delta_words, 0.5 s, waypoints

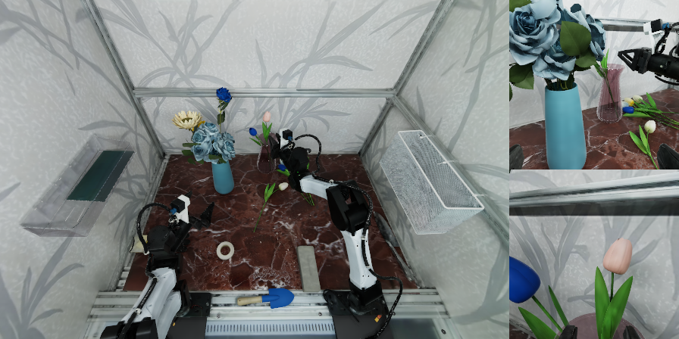R 88 621 707, -44 -18 88, 89 1 45, 30. L -191 641 392, 45 -11 89, 89 0 -45, 95. Camera 882, 0 77 64, 100 0 0

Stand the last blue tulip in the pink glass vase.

R right 56 down 47 near 24 tipnear 19 ccw 6 tipright 17 open 1 L right 0 tipaway 0
